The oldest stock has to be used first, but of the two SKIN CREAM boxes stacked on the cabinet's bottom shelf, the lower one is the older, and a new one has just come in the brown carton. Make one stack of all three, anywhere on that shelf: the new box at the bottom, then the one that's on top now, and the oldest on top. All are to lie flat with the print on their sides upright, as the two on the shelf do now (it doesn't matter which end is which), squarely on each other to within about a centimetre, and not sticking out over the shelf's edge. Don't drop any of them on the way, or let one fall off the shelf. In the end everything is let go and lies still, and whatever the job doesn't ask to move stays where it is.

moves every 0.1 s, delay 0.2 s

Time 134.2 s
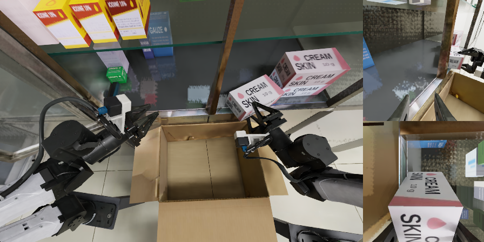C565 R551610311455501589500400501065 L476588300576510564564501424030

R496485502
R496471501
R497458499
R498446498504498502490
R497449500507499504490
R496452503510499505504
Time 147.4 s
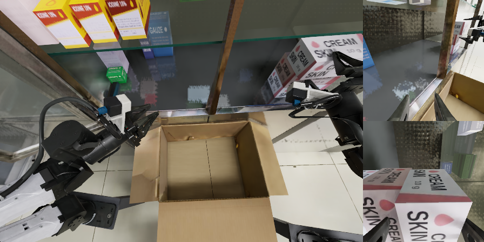C565 R590580324495496600501400496092 L476588300576510564564501424030

R505535500491502498500
R505534500491502498500
R504534500491502499500
R504534500491502498500
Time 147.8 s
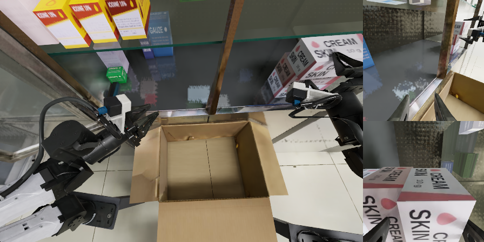C565 R590581324495497600501400497092 L476588300576510564564501424030

R505531489490502498500
R506529478489501498500
R507523468489501498500
R506520465489501499500
R509526477491501499500
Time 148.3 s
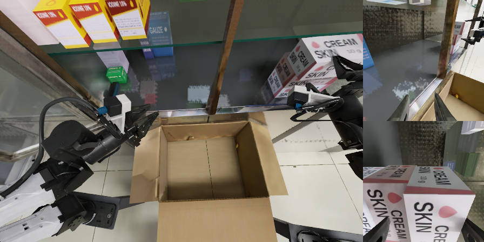C565 R591582320495500600501400500092 L476588300576510564564501424030

R513532489493501500500
R512541497492501499466
R510540499492500499466
R505540500492499499484
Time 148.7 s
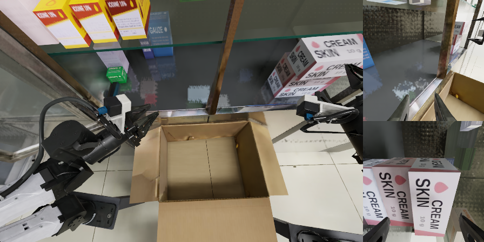C565 R594581313497502600500400502083 L476588300576510564564501424030

R505541501492499499500
R503539511491499499500
R502536520491499499500
R501530528492499499500
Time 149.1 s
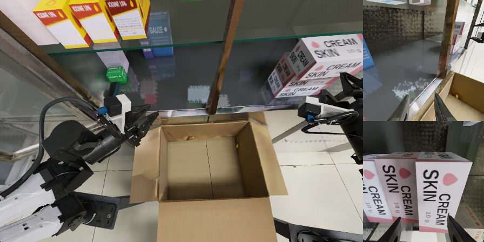C565 R597584314498502600500400502059 L476588300576510564564501424030

R501515532496499500500
R501509526497499500500
R501511520497499500500
R500513513496499500500
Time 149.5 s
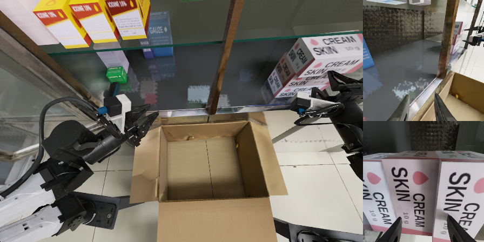C565 R597590322498506600500400506059 L476588300576510564564501424030

R500514511496499500500
R500514508496499500500
R500515506496499500500
R501515492496499499500
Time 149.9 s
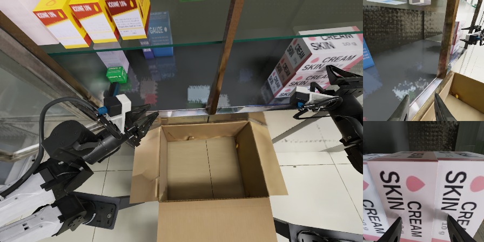C565 R597589325497506600500400506059 L476588300576510564564501424030

R502515480496500499500
R503515464495499500534
R503517454493499500534
R503520447491497500516
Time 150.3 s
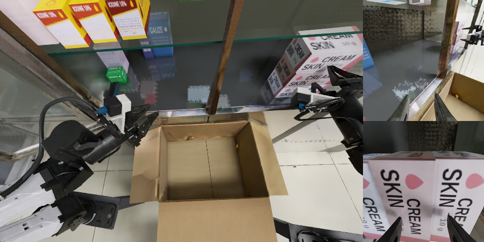C565 R598588323497505600500400505067 L476588300576510564564501424030

R503522443490497500500
R502522460491497500500
R500521481493498500500
R500527495492498500500
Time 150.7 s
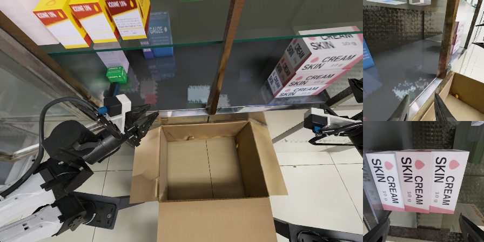C565 R599587305495508600500400508091 L476588300576510564564501424030

R500532497491499500500
R500531497491499500500
R499531497491499500500
R499530498492499500500
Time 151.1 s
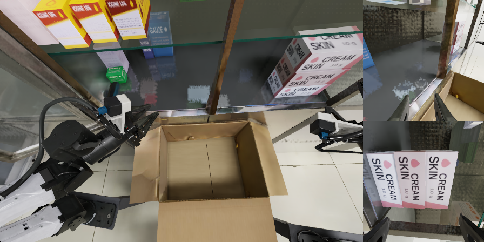C565 R599585303494507600500400507091 L476588300576510564564501424030

R500530498492499500500
R500530498492500500500
R500529498492500500500
R500529498492500500500
R500529498492500500500
R500529498492500500500
R500529498492500500500
R500524499493500500500
R500516499495500500500
R500508499
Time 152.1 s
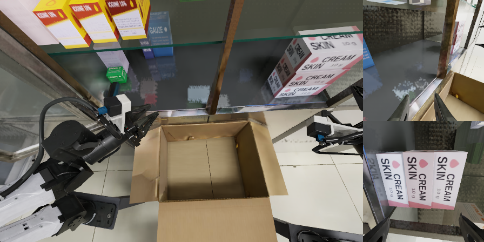C565 R599589303494511599500401511091 L476588300576510564564501424030

R500506499
R500506499
R500505499
R500505499
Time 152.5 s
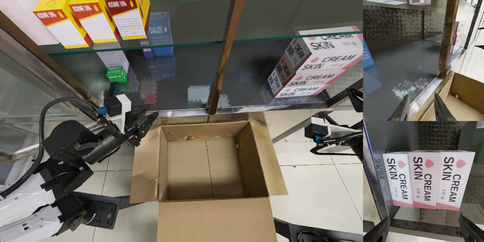C565 R599591303494512599500401512091 L476588300576510564564501424030

R500505499
R500505499
R500505499
R500504500
R500503500
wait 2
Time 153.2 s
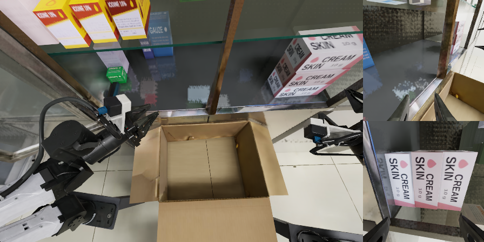C565 R599592302494513599500401513091 L476588300576510564564501424030

hold
hold
hold
hold
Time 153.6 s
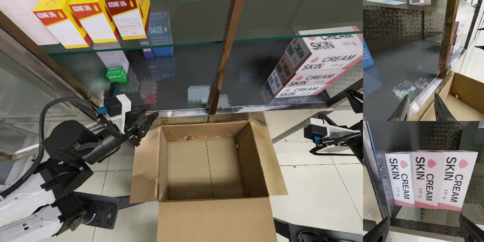C565 R599592302494514599500401514091 L476588300576510564564501424030

hold
hold
hold
hold
